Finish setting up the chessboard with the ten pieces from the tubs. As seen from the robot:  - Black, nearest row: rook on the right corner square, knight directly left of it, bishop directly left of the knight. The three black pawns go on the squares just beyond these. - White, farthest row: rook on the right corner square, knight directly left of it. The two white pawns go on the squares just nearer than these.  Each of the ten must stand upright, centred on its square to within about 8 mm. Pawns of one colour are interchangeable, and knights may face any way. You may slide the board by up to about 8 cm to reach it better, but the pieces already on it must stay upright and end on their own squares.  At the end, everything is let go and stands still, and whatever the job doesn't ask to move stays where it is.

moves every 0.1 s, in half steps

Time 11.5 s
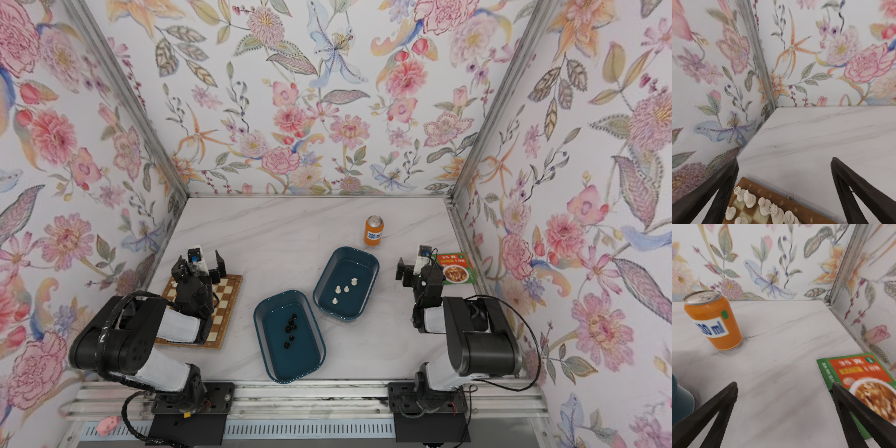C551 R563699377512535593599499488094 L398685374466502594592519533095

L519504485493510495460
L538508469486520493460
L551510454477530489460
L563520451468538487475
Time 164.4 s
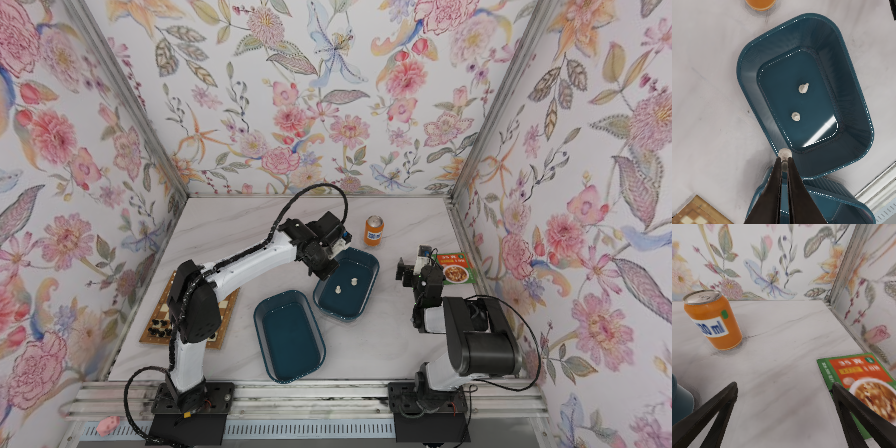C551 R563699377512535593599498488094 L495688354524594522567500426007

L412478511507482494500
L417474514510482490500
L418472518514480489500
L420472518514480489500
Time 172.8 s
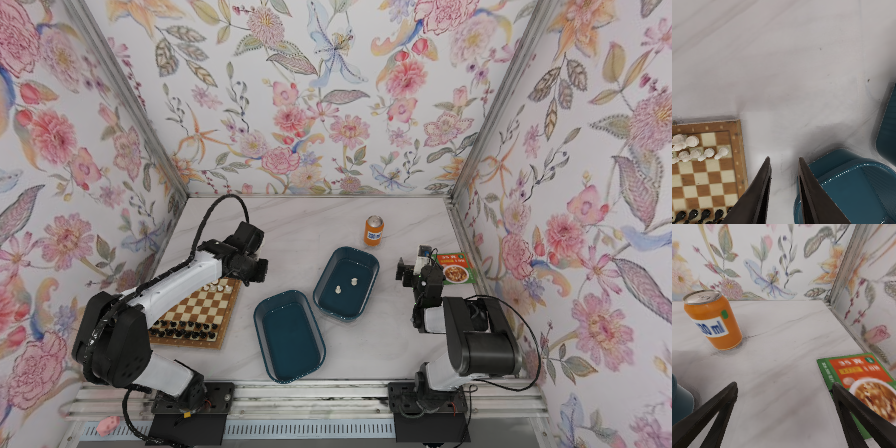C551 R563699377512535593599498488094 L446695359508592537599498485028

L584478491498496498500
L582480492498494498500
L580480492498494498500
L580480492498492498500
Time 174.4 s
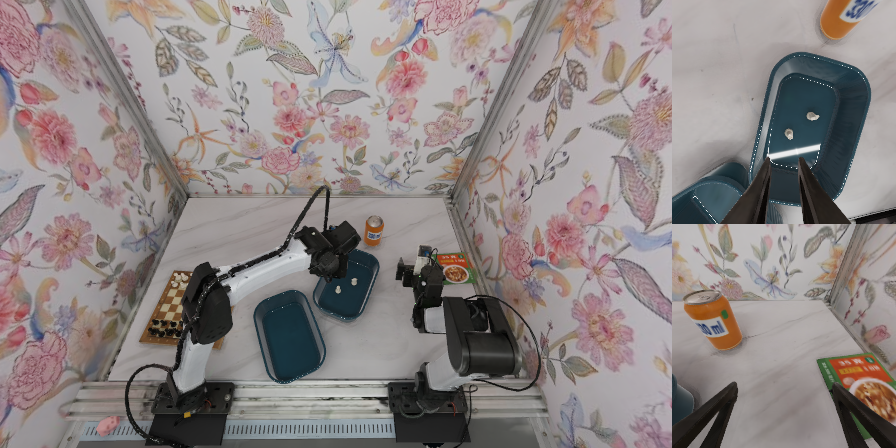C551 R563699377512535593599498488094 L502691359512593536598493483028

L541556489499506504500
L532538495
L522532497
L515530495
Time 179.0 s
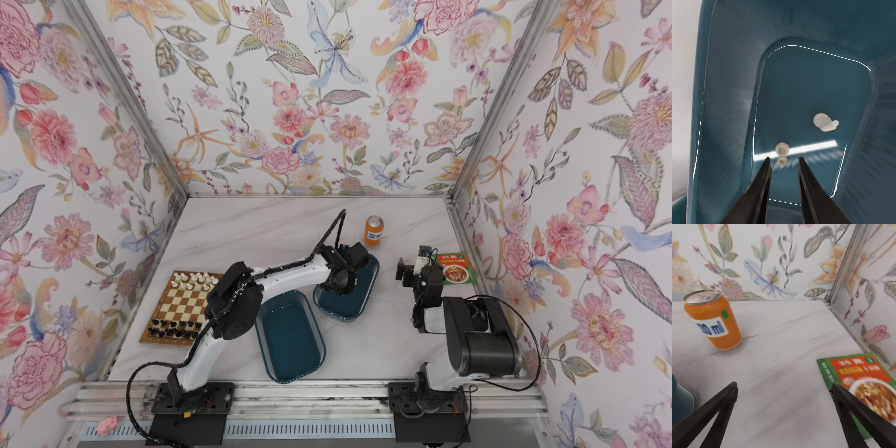C551 R563699377512535593599498488094 L506712357506595531598500481028

L493520497497500505500
L493514497
L495506497
L496504499
L496504499
L496504499
L496504499
L496504499
L496504499
L496504499
L496504499
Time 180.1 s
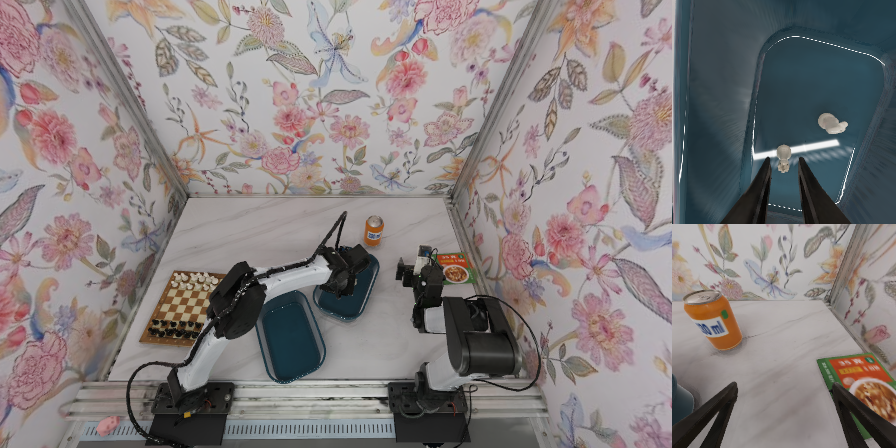C551 R563699377512535593599498488094 L506714357505595530598501481028

L496502499
hold
hold
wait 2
L502498500500500500495
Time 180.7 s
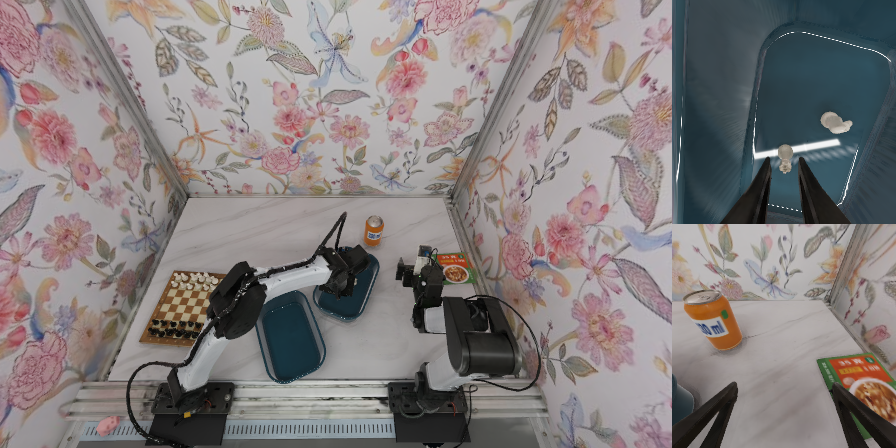C551 R563699377512535593599498488094 L505715356504595530598502481028

L502498500500500500495
L502498500500500500494
L500498502500500500494
L500498502500500500494
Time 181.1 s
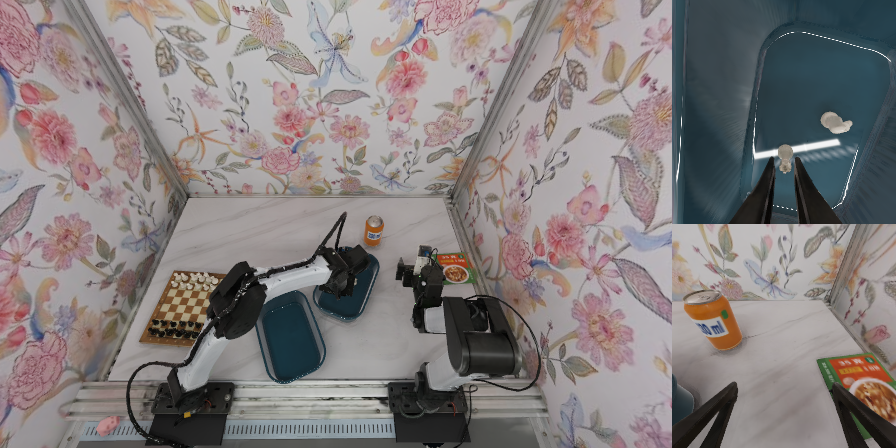C551 R563699377512535593599498488094 L505715356504595530598502481019

L500498502500500500494
L502498502500500500494
L502498500500500500494
L502498500500500500495
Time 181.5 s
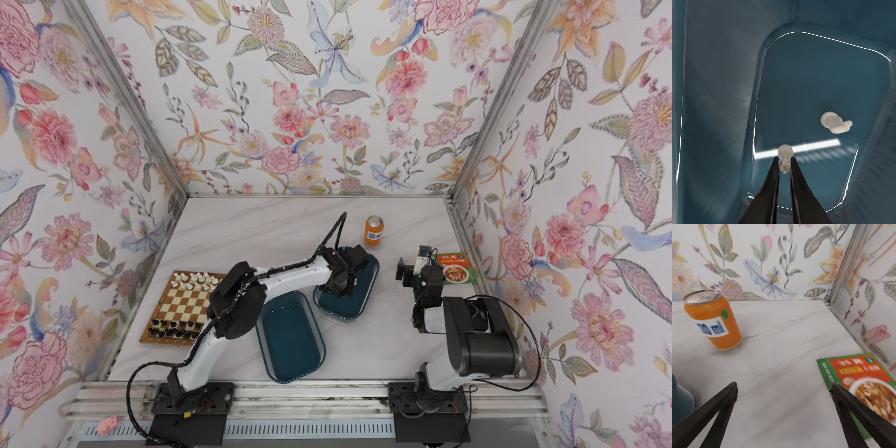C551 R563699377512535593599498488094 L505715356504595530598502481012

L502498502500500500495
L500498502500500500495
L500498502500500500495
L502498500500500500495
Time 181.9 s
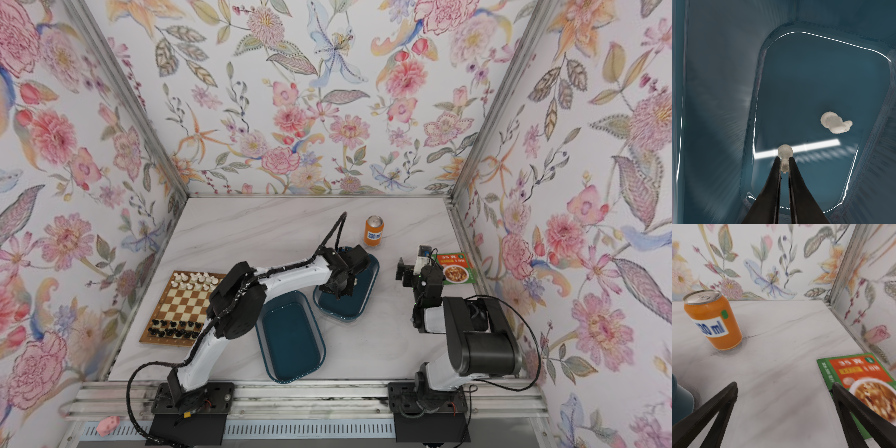C551 R563699377512535593599498488094 L505715356504595530598502481009

L502498500500500500495
L502482502503500497507
L505466503505500493500
L505450505506500490500
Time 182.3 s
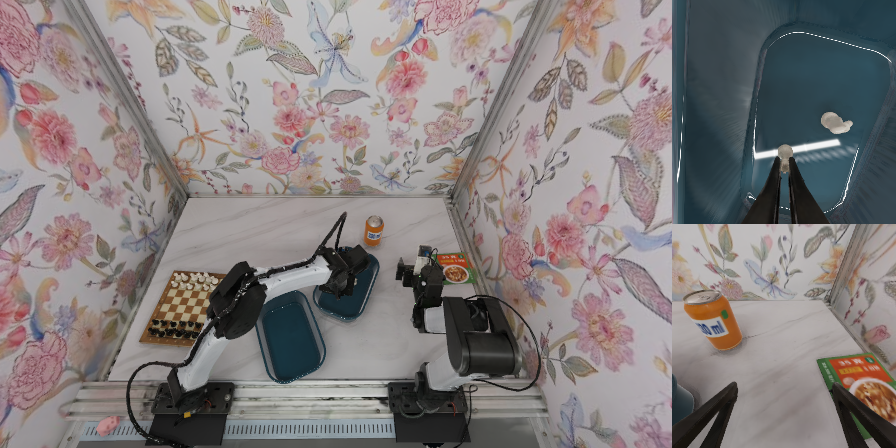C551 R563699377512535593599498488094 L505715356504595530598502481009

L508436506510500488500
L510420506511500485500
L512408506513500483500
L510406506513500483500
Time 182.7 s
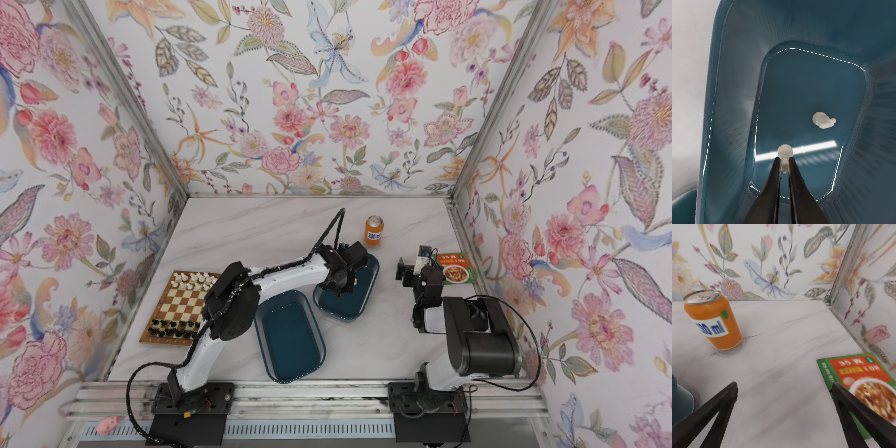C551 R563699377512535593599498488094 L506710357507594532598499481009

L508408506511500483500
L497394507508500488500
L490376508506502490500
L461358509508508492500
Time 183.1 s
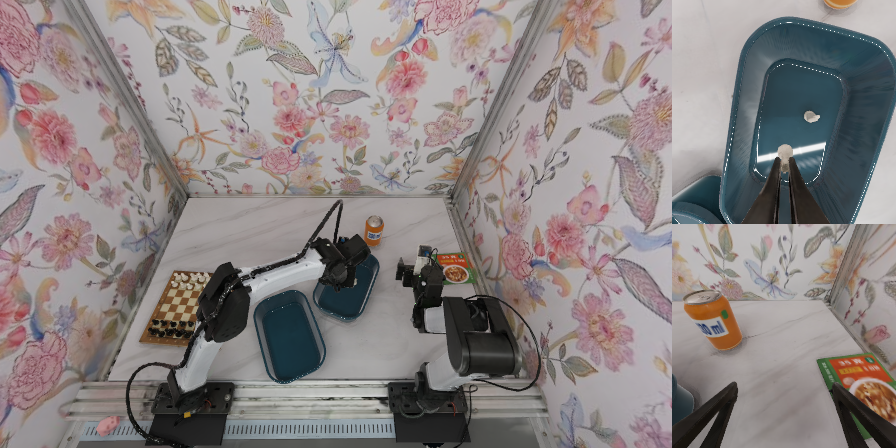C551 R563699377512535593599498488094 L507699357510593534598496480009

L428350508509512494500
L401380508507510496500
L397422505503510497500
L399462498500510500500
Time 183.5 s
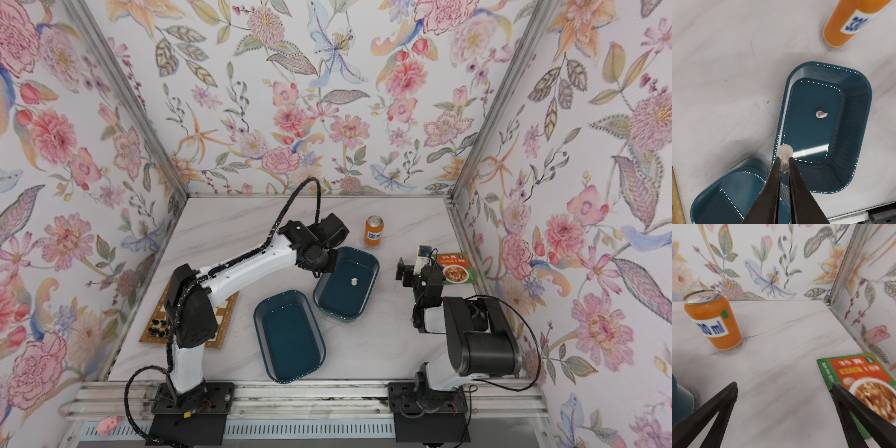C551 R563699377512535593599498488094 L494683360512591539598496479009

L439482493498512500500
L448486497501510496500
L447484502504510491500
L427486502506508490500
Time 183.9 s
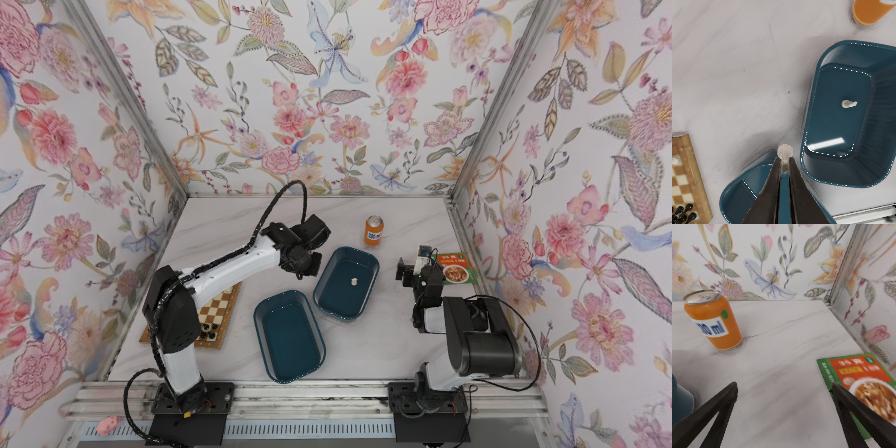C551 R563699377512535593599498488094 L480687359508593535597501476009

L449474509508506488500
L456474512510508488500
L453482510510508488500
L434494507508508490500
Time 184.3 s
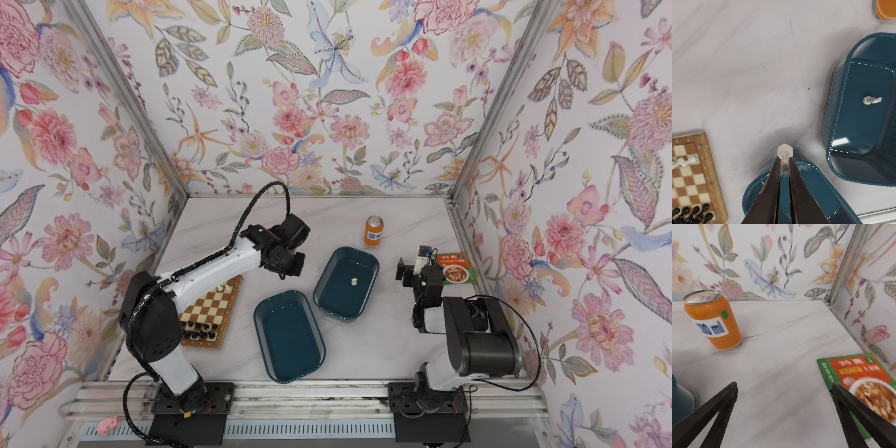C551 R563699377512535593599498488094 L468688359508593536597501476009

L451486509508506490500
L456482514510506490500
L456486514512506489500
L435496511510504490500
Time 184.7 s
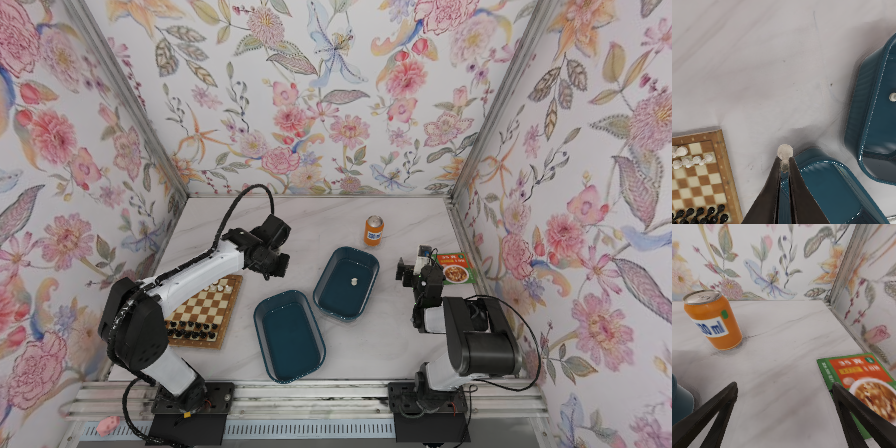C551 R563699377512535593599498488094 L457691360507593536597502477009

L451488511510504490500
L456486514512504489500
L454488514512506489500
L435496512510502492500
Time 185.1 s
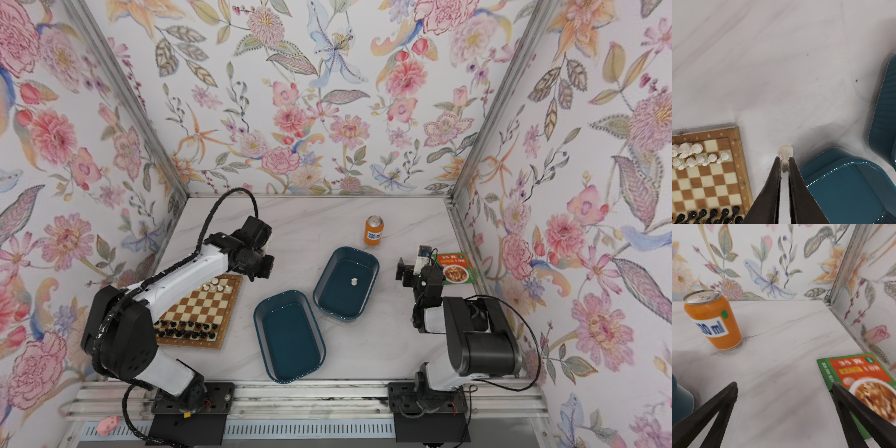C551 R563699377512535593599498488094 L448693361507593537598502478009

L452488513510502492500
L456488514513504493500
L452490515513504493500
L436496514513500493500
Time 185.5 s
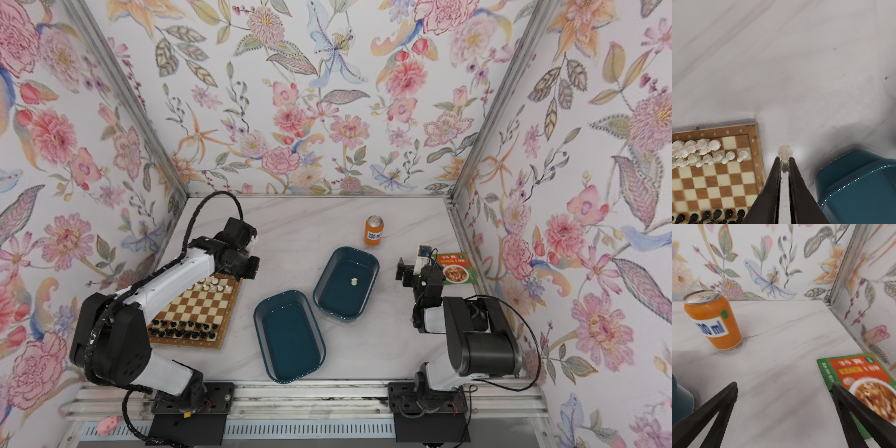C551 R563699377512535593599498488094 L435696361504592538598503482009

L452490515513500493500
L456492516513498493500
L455494518512496491500
L447500518512492491500
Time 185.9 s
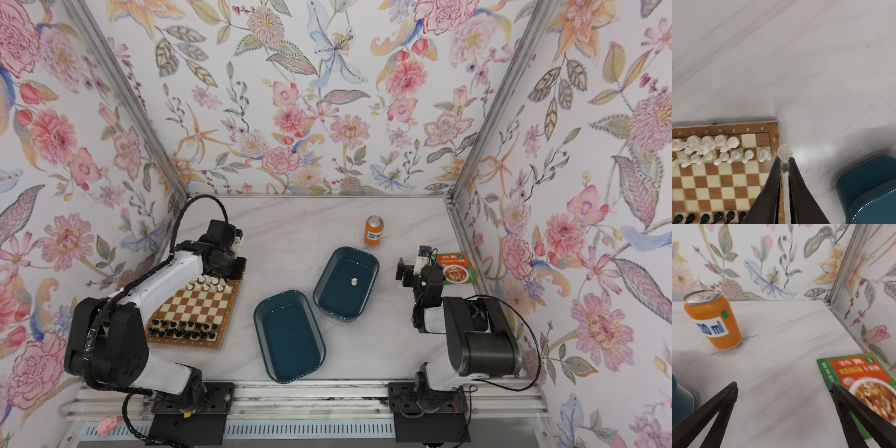C551 R563699377512535593599498488094 L426698362503592538599503486009

L454496516513492493500
L475498516513496493500
L487500517513498493500
L487502515510498492500
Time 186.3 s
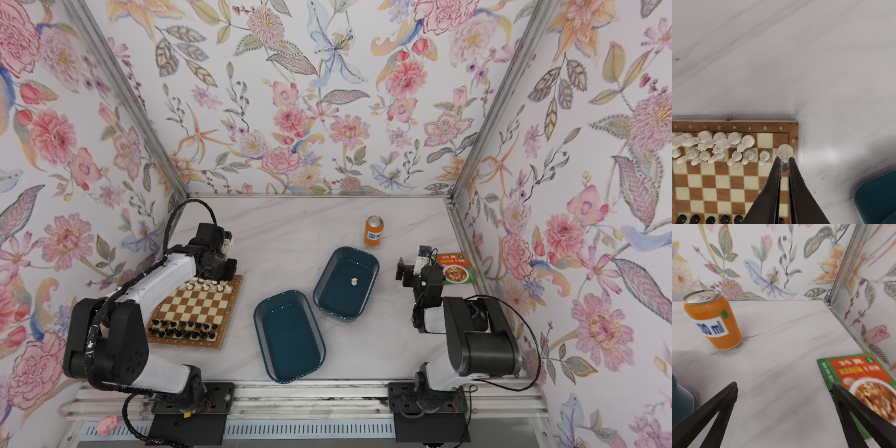C551 R563699377512535593599498488094 L418702363499592539600504493009

L489504515510498492500
L491502516508498492500
L499506515507500494500
L505506513505502493500
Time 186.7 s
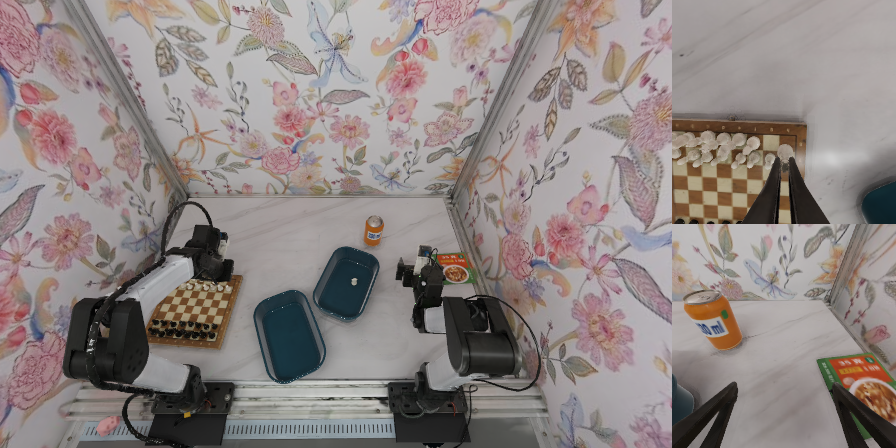C551 R563699377512535593599498488094 L415703363499592539600503496009

L506512509501504494500
L508514506499504494500
L508510506501504494500
L508504508503502493500
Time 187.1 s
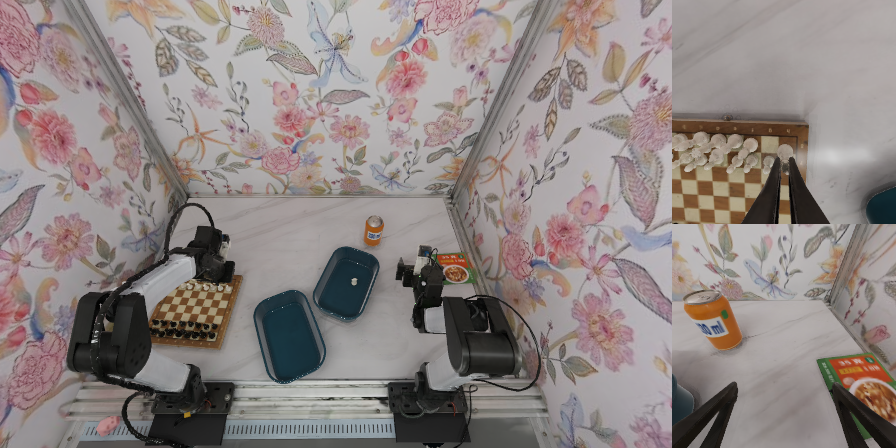C551 R563699377512535593599498488094 L415706363499593537600503495009

L508498510505502493500
L507496511505502493500
L506496509505502493500
L508494510505502493500
L508494510505502493500
L506494509505502493500
L508494510505502493500
L508494510505502493500
L507494511506502492500
L507492511506502492500
L508492510506502492500
L508494508505502493500
L508492508505502495500
L508494508505502495500
L508492508505502493500
L508494508505502493500
L508494508505502495500
L508494508505502495500
L508492508505502493500
L508492508505502493500
L508492508505502493500
L508494508505502493500
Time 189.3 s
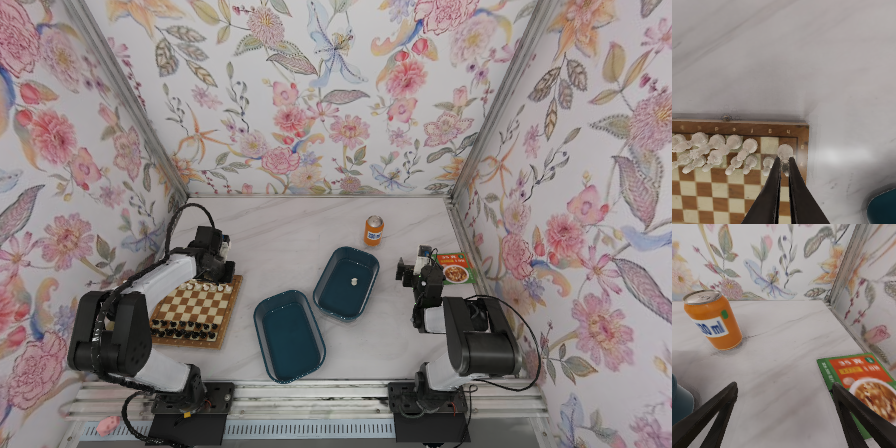C551 R563699377512535593599498488094 L415707363499593536600503495009

L508494508505502495500
L506492509505502495500
L504494509505502495500
L504494509505502495500
L505504505501502496500
L505514503497502497500
L504520499495502497500
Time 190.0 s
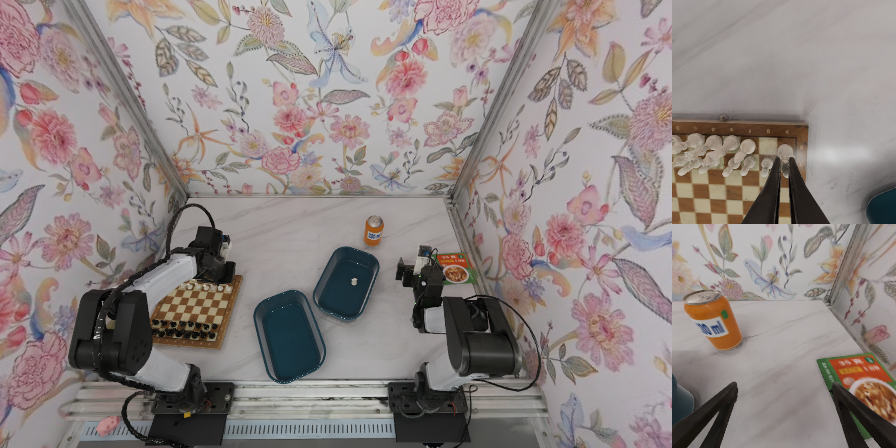C551 R563699377512535593599498488094 L416708363500594535600502495009

L504518501
L504514501497502497500
L504514501
L504518499497502497500
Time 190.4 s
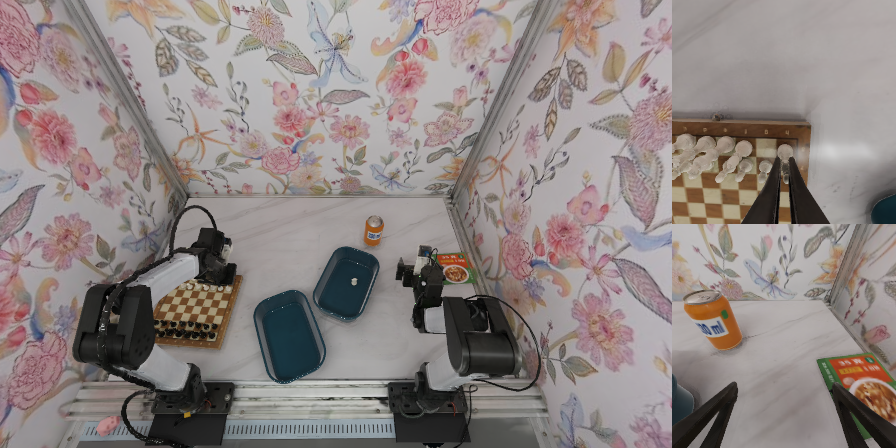C551 R563699377512535593599498488094 L415710362499595532600502495009

L504518499495502497500
L504514501
L504508501
L504508501
L504508501
L504508501
L504508501
L504508501
L504508501
L504508501
L504502501
L505498503501502496500
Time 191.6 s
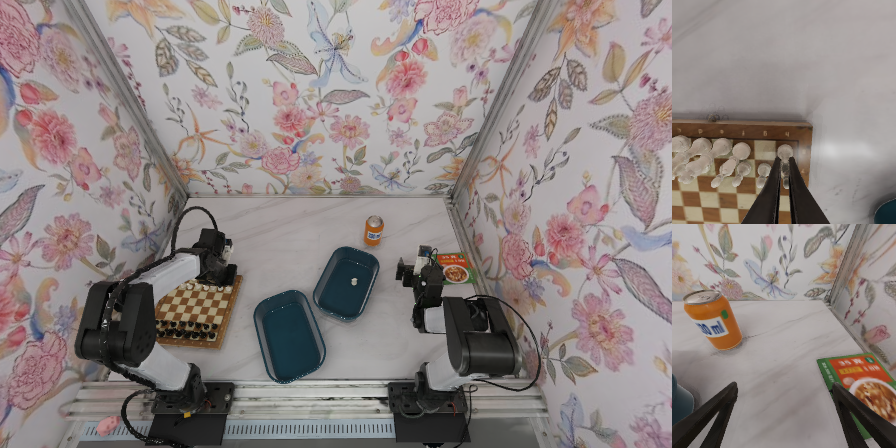C551 R563699377512535593599498488094 L415712362499595531600502495010

L505498503501502496514
L504498501501502496514
L505498503501500496509
L503496503
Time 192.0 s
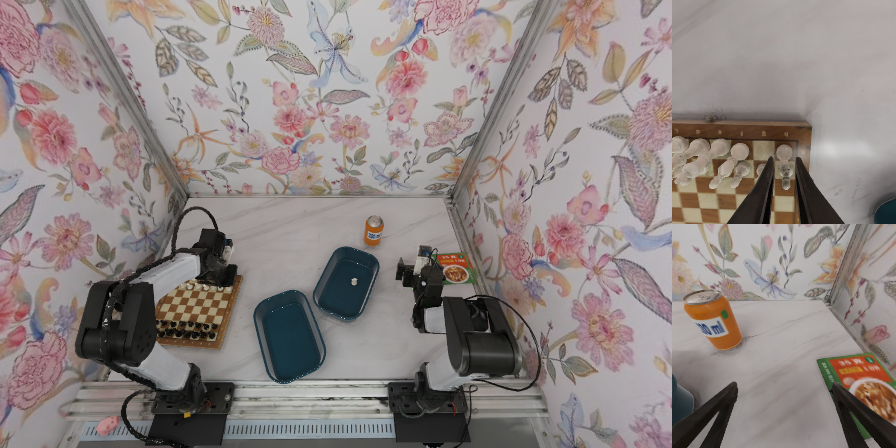C551 R563699377512535593599498488094 L416712362500595531600502494022

L503496503
L503496503
L503480505507500496500
L504464509514500497500
L503450512518500496500
L503438514522500497500
L503434514522502497500
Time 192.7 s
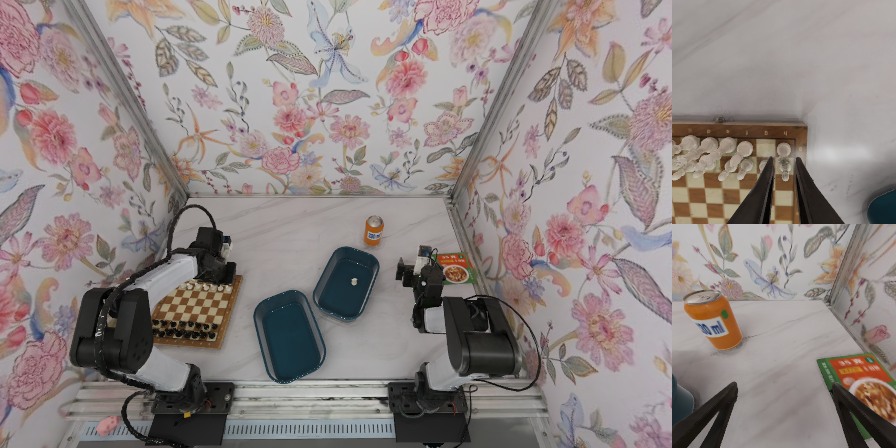C551 R563699377512535593599498488094 L416707363501593536600502494022

L503436512522502497500
L530436508516514497511
L557434506512526497511
L552446505508524498506
